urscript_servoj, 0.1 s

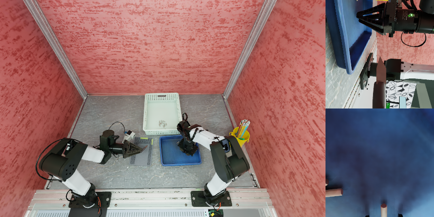R joints 23 94 53 -48 0 62, 242 -203 17, 0 1 -100, -64 -77 -1, 24. L joints -18 96 22 48 73 -66, 218 65 103, -5 -99 -13, 1 -14 99, 10. Camera -133 -58 888, 64 -1 -77, -1 -100 0
servoj([0.3965, 1.6421, 0.9184, -0.8442, -0.0069, 1.0894]) # right
rq_move(191) # right
servoj([-0.3107, 1.6697, 0.3774, 0.8375, 1.2723, -1.1514]) # left
rq_move(229) # left

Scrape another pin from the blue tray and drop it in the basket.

servoj([0.3934, 1.6719, 0.9205, -0.8649, -0.0086, 1.0861]) # right
rq_move(190) # right
rq_move(255) # left
